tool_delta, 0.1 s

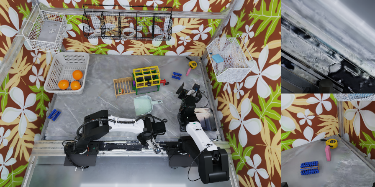R 319 779 483, 36 13 92, 92 13 -38, 92. L 63 962 201, 10 98 -14, -83 1 -55, 34. Camera 981, 2 87 49, 100 -2 0

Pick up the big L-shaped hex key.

R500500500 L501499506499500500501
